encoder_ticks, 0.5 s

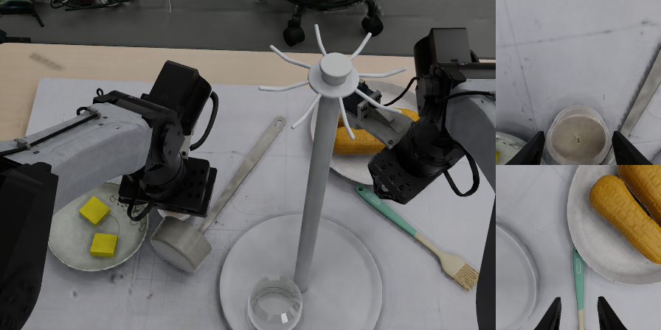R joints 2 108 80 -52 -10 -41, 389 -186 71, 17 17 -97, 70 -72 -1, 38. L joints -21 111 73 -39 -3 -12, 376 98 27, 22 -3 -97, -15 -99 0, 69. Camera -74 -21 818, 54 3 -84, 5 -100 0
2076,3279,2958,1461,1940,1578,38,1813,3309,2877,1601,2016,1911,69

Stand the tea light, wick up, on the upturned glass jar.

2076,3279,2958,1461,1941,1578,36,1814,3319,2874,1610,2020,1918,62
